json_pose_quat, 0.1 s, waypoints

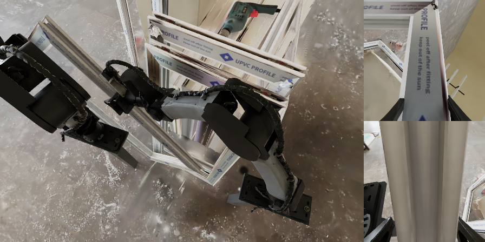R 137 286 670, 9 87 -49, 98 -15 -9, 79. L 173 579 740, 67 49 -56, 15 65 75, 50. Camera -110 -45 1285, 35 13 -93, 34 -94 0
{"right": {"position": [0.137, 0.286, 0.670], "rotation": [0.358, -0.669, -0.545, -0.356], "gripper": 0.079}, "left": {"position": [0.173, 0.579, 0.740], "rotation": [0.300, 0.212, 0.856, 0.363], "gripper": 0.050}}

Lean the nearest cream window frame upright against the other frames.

{"right": {"position": [0.140, 0.308, 0.740], "rotation": [0.376, -0.656, -0.532, -0.381], "gripper": 0.080}, "left": {"position": [0.180, 0.561, 0.750], "rotation": [0.313, 0.226, 0.852, 0.354], "gripper": 0.008}}
